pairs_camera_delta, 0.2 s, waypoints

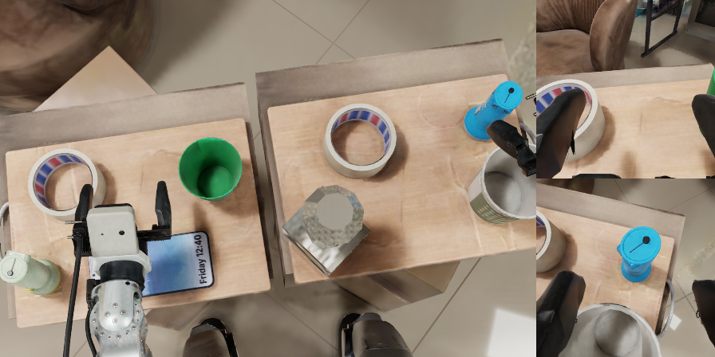R 296 -69 792, -26 -43 87, 93 -36 10, 76. L -173 12 837, -11 -85 51, 99 -7 11, 76. Camera 920, 0 -24 -97

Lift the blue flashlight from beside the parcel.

R: position x=-6 y=-13 z=+26 rotation rx=+0.9 ry=+0.0 rz=+0.0 | L: position x=+0 y=+0 z=+0
